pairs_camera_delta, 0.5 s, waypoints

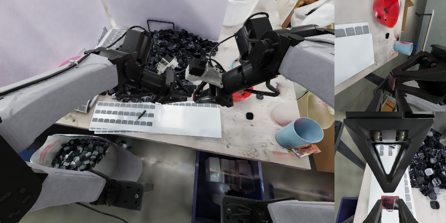R 94 -45 440, -63 27 72, 11 -89 43, 25. L 54 -47 441, 89 28 35, 44 -38 -81, 21. Camera 553, -8 -44 -90

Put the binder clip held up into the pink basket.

R: position x=+0 y=+2 z=+1 rotation rx=-0.4 ry=+0.1 rz=+0.0 grip=-5 | L: position x=+2 y=-1 z=-4 rotation rx=+0.9 ry=+0.5 rz=-0.3 grip=-1
